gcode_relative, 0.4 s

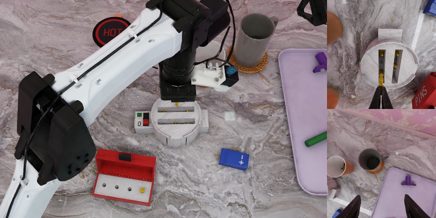R 438 -270 260, 52 18 -84, 33 -94 1, 64. L 331 -8 113, -1 2 -100, -100 -3 1, 3. Camera -5 1 723, 45 2 -89, 1 -100 -2

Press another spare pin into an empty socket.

T1 G91 G1 X0.0 Y0.0 Z0.0 A0.0 B0.0 C0.0 S64.1
T2 G91 G1 X-0.5 Y2.3 Z-18.9 A0.9 B-0.8 C0.1 S0.0
